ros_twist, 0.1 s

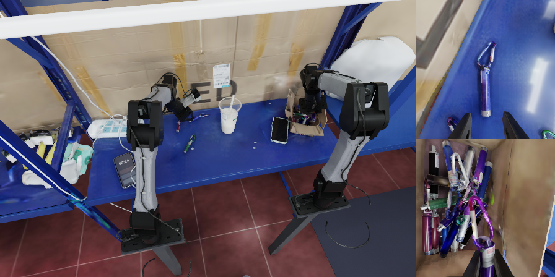R 352 -429 95, 13 -42 -90, -32 -88 36, 15. L 495 106 47, 20 -51 -84, -92 -38 1, 36. Camera -248 159 815, 61 -12 -79, -19 -98 -1

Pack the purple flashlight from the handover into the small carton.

right_twist: {linear: {x: -0.015, y: -0.004, z: -0.064}, angular: {x: 0.00, y: 0.00, z: 0.00}}
right_gripper: {position: 0.000}
left_twist: {linear: {x: -0.002, y: 0.002, z: -0.032}, angular: {x: 0.00, y: 0.00, z: 0.00}}
left_gripper: {position: 0.037}
